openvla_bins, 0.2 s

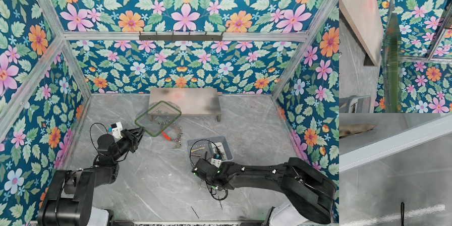R 186 304 876, 7 33 94, 98 16 -13, 32. L -117 74 845, 64 -53 56, 6 -69 -72, 11. Camera 886, 0 -63 -78

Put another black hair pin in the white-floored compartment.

128 128 128 127 127 128 0 128 128 128 128 128 128 0
